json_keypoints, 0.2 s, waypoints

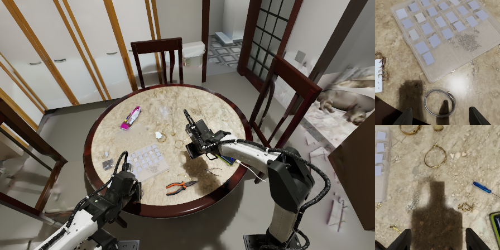R 382 -31 130, 50 28 -82, 49 -87 0, 59. L 225 245 88, 66 -1 -75, -1 -100 1, 60. Camera -96 6 799, 69 -1 -72, -4 -100 -2
{"right": {"points": [322.0, -63.9, 228.5, 362.4, 3.7, 129.8, 400.9, -65.1, 129.9]}, "left": {"points": [146.3, 246.7, 178.4, 224.7, 205.6, 88.2, 225.3, 285.3, 87.6]}}

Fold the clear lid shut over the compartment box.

{"right": {"points": [322.0, -64.0, 228.5, 362.2, 4.1, 129.8, 401.1, -65.5, 129.8]}, "left": {"points": [148.1, 247.0, 183.6, 227.7, 209.7, 92.6, 225.7, 289.9, 93.3]}}
